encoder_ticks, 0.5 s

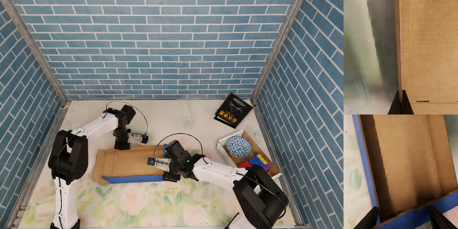R joints 42 89 48 -16 -4 -42, 269 -44 61, 35 43 -83, 94 -15 32, 69. L joints -22 124 98 -63 -1 66, 385 153 34, 1 1 -100, -100 -4 -1, 3. Camera -119 -62 895, 64 -1 -77, -1 -100 0
2528,3062,2597,1870,2000,1567,69,1799,3457,3158,1326,2040,2800,3

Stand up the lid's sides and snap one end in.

2574,3028,2529,1867,2026,1597,67,1801,3501,3151,1323,2042,2811,0
